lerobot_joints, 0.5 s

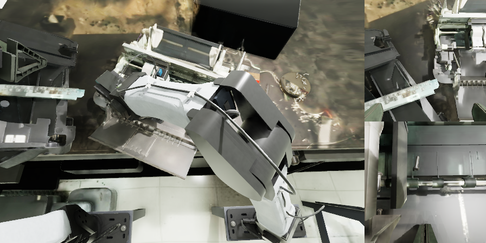R joints 51 126 91 -47 31 73, 346 57 26, 48 -23 -85, -42 -91 1, 3. L joints 28 87 91 -68 30 45, 343 313 263, 57 -27 -77, -42 -91 1, 92. Camera 59 0 553, 40 -3 -92, -3 -100 2
{"right_j1.pos": 50.8, "right_j2.pos": 125.6, "right_j3.pos": 91.1, "right_j4.pos": -47.3, "right_j5.pos": 31.3, "right_j6.pos": 73.4, "right_grip.pos": 4, "left_j1.pos": 27.6, "left_j2.pos": 87.2, "left_j3.pos": 91.4, "left_j4.pos": -68.0, "left_j5.pos": 30.2, "left_j6.pos": 44.9, "left_grip.pos": 100}

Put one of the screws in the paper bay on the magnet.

{"right_j1.pos": 53.4, "right_j2.pos": 116.1, "right_j3.pos": 90.5, "right_j4.pos": -49.3, "right_j5.pos": 31.8, "right_j6.pos": 77.0, "right_grip.pos": 0, "left_j1.pos": 27.6, "left_j2.pos": 87.2, "left_j3.pos": 91.4, "left_j4.pos": -68.0, "left_j5.pos": 30.2, "left_j6.pos": 44.9, "left_grip.pos": 100}
